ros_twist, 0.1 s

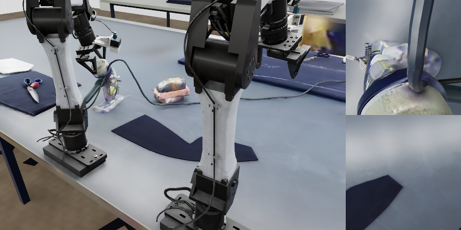R 305 -224 291, 39 -7 -92, -17 -98 0, 94. L 254 398 185, 26 -6 -96, -87 -45 -21, 94. Camera -377 -412 535, 70 52 -50, 59 -80 0

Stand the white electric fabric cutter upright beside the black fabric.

right_twist: {linear: {x: 0.000, y: 0.000, z: 0.000}, angular: {x: 0.00, y: 0.00, z: 0.00}}
right_gripper: {position: 0.095}
left_twist: {linear: {x: -0.016, y: 0.053, z: 0.180}, angular: {x: 0.18, y: -0.15, z: 0.01}}
left_gripper: {position: 0.094}
